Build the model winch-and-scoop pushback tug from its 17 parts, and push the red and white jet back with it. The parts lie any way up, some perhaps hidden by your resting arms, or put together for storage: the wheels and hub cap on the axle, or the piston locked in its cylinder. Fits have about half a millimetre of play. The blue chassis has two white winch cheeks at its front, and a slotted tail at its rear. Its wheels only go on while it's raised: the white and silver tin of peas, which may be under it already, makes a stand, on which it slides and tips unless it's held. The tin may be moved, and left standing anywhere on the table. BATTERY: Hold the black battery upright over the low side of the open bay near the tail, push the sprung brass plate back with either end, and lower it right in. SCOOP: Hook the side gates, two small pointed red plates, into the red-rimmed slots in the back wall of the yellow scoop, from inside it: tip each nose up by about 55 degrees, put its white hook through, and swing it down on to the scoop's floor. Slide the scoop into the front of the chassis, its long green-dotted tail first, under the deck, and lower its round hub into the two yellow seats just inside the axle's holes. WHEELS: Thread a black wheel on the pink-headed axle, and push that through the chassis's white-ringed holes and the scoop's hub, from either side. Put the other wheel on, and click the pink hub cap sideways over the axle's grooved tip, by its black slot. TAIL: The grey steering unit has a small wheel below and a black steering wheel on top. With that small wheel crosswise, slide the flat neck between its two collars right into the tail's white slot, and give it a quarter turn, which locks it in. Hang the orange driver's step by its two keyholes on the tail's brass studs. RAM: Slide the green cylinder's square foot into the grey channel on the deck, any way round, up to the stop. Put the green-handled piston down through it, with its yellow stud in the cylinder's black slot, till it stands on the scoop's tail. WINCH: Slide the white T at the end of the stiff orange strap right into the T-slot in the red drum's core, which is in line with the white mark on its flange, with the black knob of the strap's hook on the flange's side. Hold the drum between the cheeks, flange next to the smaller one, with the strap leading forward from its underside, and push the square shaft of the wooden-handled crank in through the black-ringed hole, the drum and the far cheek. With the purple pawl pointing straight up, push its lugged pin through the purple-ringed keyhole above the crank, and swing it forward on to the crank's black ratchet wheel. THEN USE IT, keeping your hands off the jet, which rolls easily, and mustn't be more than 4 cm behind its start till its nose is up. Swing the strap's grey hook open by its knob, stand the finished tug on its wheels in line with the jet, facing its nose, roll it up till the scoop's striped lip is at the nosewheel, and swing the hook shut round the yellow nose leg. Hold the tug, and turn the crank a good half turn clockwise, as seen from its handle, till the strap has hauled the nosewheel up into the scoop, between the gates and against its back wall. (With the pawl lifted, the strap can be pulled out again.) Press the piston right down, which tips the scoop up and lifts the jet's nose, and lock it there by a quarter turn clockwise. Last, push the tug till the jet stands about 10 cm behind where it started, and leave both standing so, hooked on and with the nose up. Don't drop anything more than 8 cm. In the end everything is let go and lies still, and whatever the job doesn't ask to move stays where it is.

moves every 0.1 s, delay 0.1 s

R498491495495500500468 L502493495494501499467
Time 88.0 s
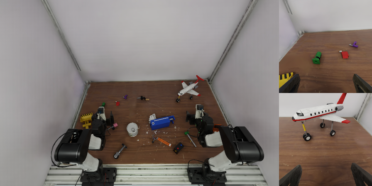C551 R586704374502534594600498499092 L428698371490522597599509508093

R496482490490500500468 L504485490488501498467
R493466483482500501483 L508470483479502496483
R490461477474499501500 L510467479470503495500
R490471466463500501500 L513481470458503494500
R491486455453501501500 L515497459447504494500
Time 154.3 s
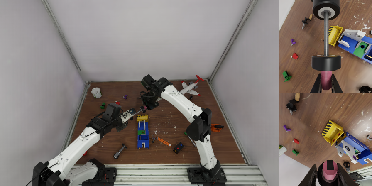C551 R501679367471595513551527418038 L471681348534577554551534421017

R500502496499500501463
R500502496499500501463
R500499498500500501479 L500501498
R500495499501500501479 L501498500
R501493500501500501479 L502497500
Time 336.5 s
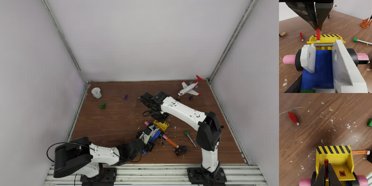C551 R524691352518596519575499434008 L510698330562538569575500433072

R498499497
R498499497
R498499497
R498499496
R497499496
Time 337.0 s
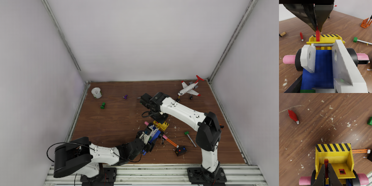C551 R523691351518596519575499434008 L510698330562538569575500433072

R498499497
R498499497
R499500497
R499500497
R499500498
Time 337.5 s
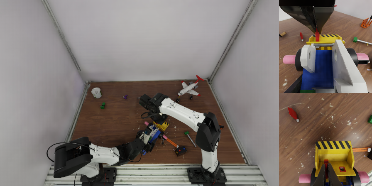C551 R522691350518596519575500434008 L510698330562538569575500433072

hold
hold
hold
hold
hold
hold
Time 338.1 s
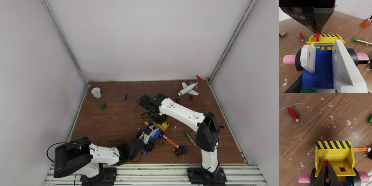C551 R521691349518596519575499433008 L510698330562538569575500433072

hold
hold
R500499500498499502494
R500500500497499503494
R500500500494499505494
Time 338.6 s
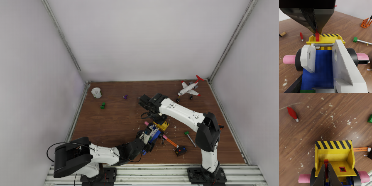C551 R521691349518596519575499433008 L510698330562538569575500433072

R501501501492499507494
R501501501491499509494
R500501501490499509494
R499501501490498510494
R498500501491498510494
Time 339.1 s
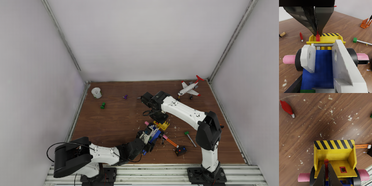C551 R522693349511599510574498433008 L511698330562538569574499433072

R498500501490498510494
R498500501490498510494
R498501501490498511494
R498500501491498511494
R498500501491498511494
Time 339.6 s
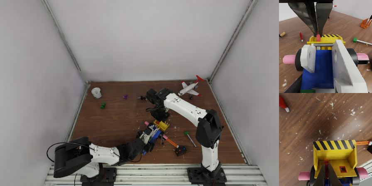C551 R522694349501600498574498433008 L511698330562538569574500433072

R498500501491498510494
R498500501492498509494
R498499501493498508494
R498499501495498506494
R498498501497498505494
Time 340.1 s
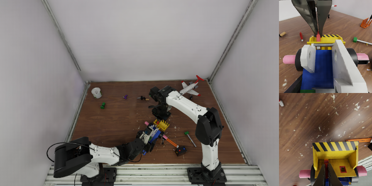C551 R522695350493599489574498433008 L511698330562538569574500433072

R499498501498498504494
R499498502499499503494
R499498502499499503494
R499498501
R499498501
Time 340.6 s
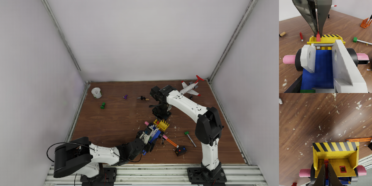C551 R522695350491599487575498434008 L511698330562538569574500433072

R499498501
R499498501
hold
hold
hold
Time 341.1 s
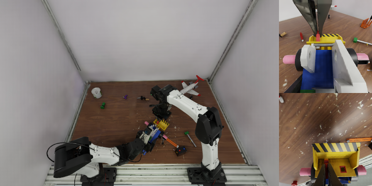C551 R522694350489598486575499434008 L511698330562538569575500433072

hold
R500500500499500501494
R500500500498500502494
R500501500495500504494
R500502500494500506494
R500503500493499507494
R500503499492499507494 L499502499
R500504499492499507494 L499502499
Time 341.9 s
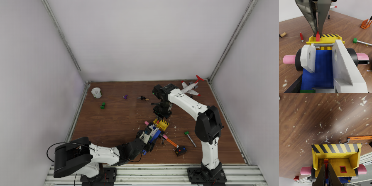C551 R522695350483596480575499434008 L511698330562537569575499433072

R500503499492499507494 L499502499
R500503499492499507494 L499502500
R500503499492498507494 L499502500
R501504499492498507494
R501504499492499507494
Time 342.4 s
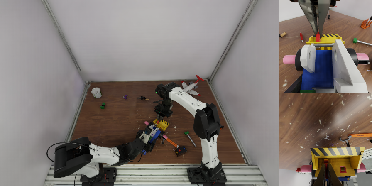C551 R522696350475592470575499434008 L511698330562537569575499433072

R501503499493499506494
R501503499494499505494
R501502499496499503494
R501501499
hold
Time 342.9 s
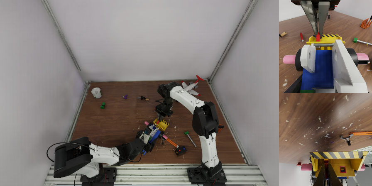C551 R522697351468587463576499435008 L510698330562537569575500433072

hold
R501501499
R501501499
R501501499
R502501499
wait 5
R501501499500500500516
R501501499500500500516
R500501499500500500513
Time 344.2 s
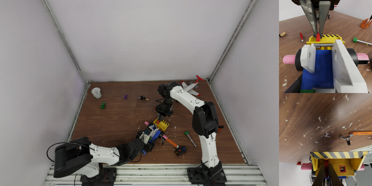C551 R522697350468587462576499435016 L511698330562537569574499433072

hold
hold
hold
hold
hold
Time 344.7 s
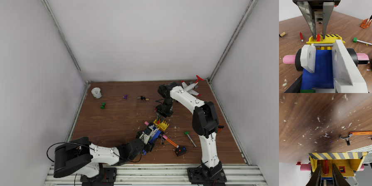C551 R522697350468586461576499435022 L511698330562538569574499433072

hold
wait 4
R502493505502499499500
R505487510503499498500
R505488522510496494508
R506495532517494489508
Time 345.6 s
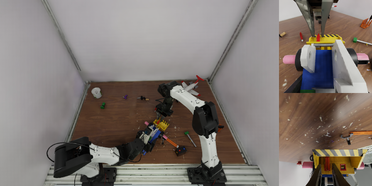C551 R522693353468588466576503435026 L511698330562538569574499433072

R505510539523491482505
R503520545529489477500
R498524551534487476500
R497523557538487476500
R499521563540488476500
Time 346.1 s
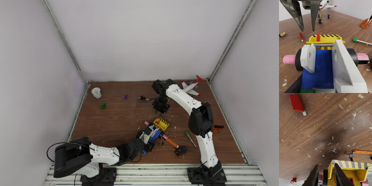C551 R521698366490599494585505448030 L511698330562538569574499433072

R500521566541488476500
R501519560536490478500
R499516555533491481500
R500508542524495487500
R500502530517497491500
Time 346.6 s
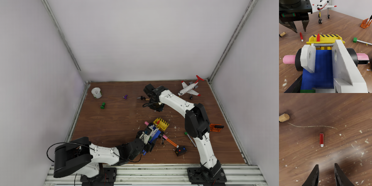C551 R520705381510595530592502462030 L511698330562538569574499433072

R500499521511499495500
R500500514507500496500
R500502510505500496500
R500502508504500496500
R499502507504500497500
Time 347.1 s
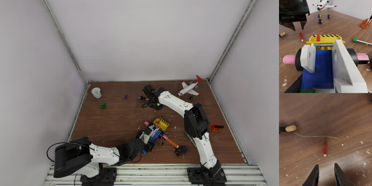C551 R521705385513592536593502463030 L511698330562538569574499433072

R498500505
R498498504
R499498502
hold
hold
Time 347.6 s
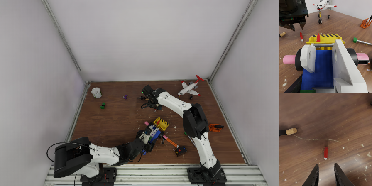C551 R520705387515591539593501463030 L511698330562538569574499433072

hold
R501508504500501501500
R502515507500502500500
R503519508500503500500
R505521507499503499500
R505517506500504500500
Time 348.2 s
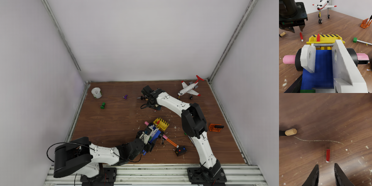C551 R519710388515591539593501463030 L511698330562538569574499433072

R506513506500504500500
R507512506500504500500
R508513505500504500500
R508512505500504500500
R508512504500503500500
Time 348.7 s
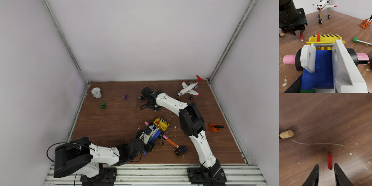C551 R519713390515590540592501462030 L511698330562538569574499433072

R508513503499503500500
R508512501498503500500
R507510500498503499500
R507507499
R506505499
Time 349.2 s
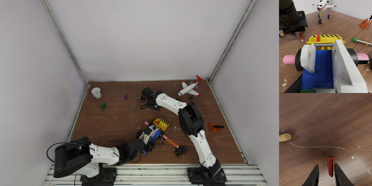C551 R520715391516590540592501461030 L511698330562538569574499433072

R506504499499502500492
R506504499499502500492
R506504499499502500484
R505503499499502500486
R502502499500501500489
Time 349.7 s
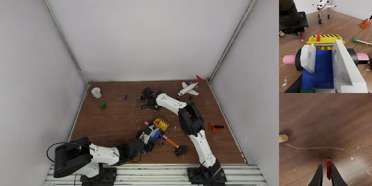C551 R521716391516591539592501460014 L511698330562538569574499433072

R500501499500500500492
R500501498500500500493
R500501498500500500495
R500501498500500500495
hold
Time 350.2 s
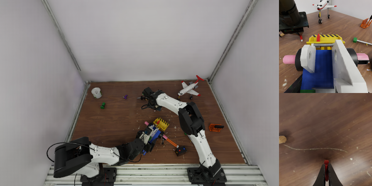C551 R522716391516591539591501459008 L511698330562538569574499433072

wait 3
R501493499
R500485499
R500467499
R500449500
R499432500
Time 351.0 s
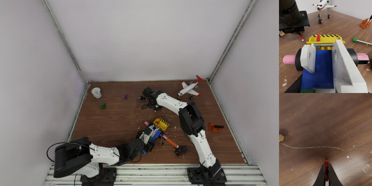C551 R522713390518591538591499459008 L511698330562538569574499433072

R501426495501501502494
R509438479499503501494
R514449466498505501494
R515461462497505501494
R512467458498506502494
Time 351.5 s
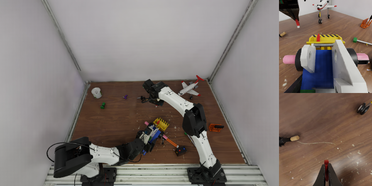C551 R525695385519592535589499455008 L511698330562538569574499433072

R510471457499507504494
R512476454498508504494
R507477465500506505494
R506477466500506506494
R507478463500507506494
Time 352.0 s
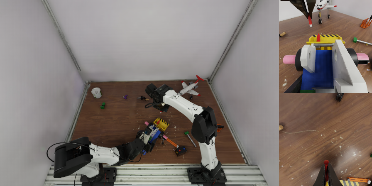C551 R530691372522593530586497448008 L511698330562538569574499433072

R509479457499508506494
R505479466500506506494
R505479465499506506494
R506482466499506506494
R508484463498506505494
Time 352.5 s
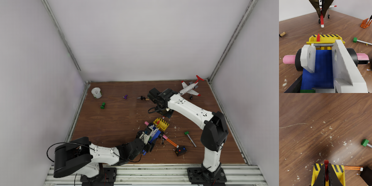C551 R534688359522594527581498441008 L511698330562538569574499433072

R507483467498505505494
R504483475499504505494
R503485478499504504494
R503487480499503503494
R502487481499502503494
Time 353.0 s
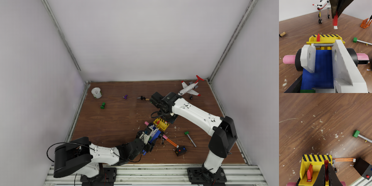C551 R536686350521595524577499436008 L511698330562538569574499433072

R502487483499502503494
R502487484499502503494
R503487484499501503494
R503487483499501503494
R502487485499501503494
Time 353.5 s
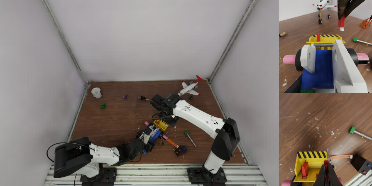C551 R538686345522595522575498434008 L511698330562538569574499433072

R501487489499500503494
R500488491499500503494
R500489492
R500489493
R500489493
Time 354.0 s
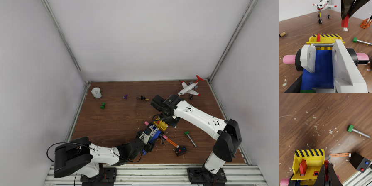C551 R538685344521595522575498433008 L510698330562538569574499433072

R500490495
R499492497
R498495499
R497497501
R498498502
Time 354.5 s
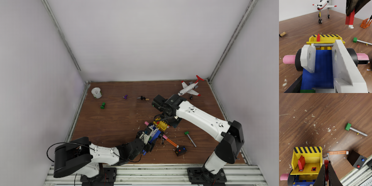C551 R538683342520596521575499434008 L510698330562538569574499433072

R499499502
R499499502
hold
hold
hold
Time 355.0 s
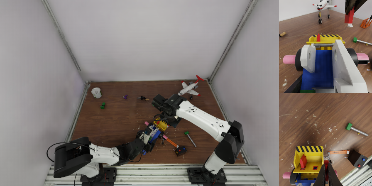C551 R538682342519596521575500434008 L510698330562538569574499433072

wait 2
R498504502
R496507504
R492512507
R489516509
R489516509
R489515508
R490513507
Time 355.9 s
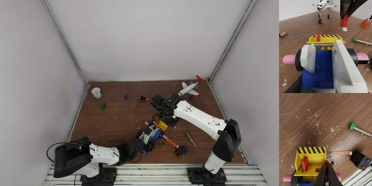C551 R536685344519596521575500434008 L510698330562538569574499433072

R490513507
R491513507499500499494
R492511506
R492511506
R492510506
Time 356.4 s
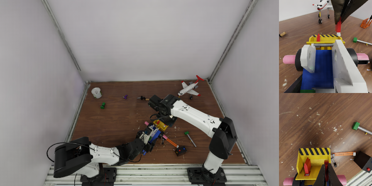C551 R534688346520596521575499434008 L510698330562538569574500433072

R492510505
R493509504
R494508503
R496507503
R496506503
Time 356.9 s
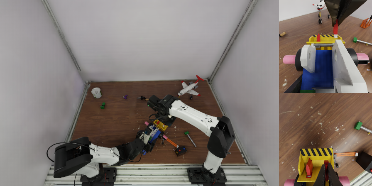C551 R533689346519596521575499434008 L510698330562538569574500433072

R496506502
R497506502
R497506502
R498503501
hold
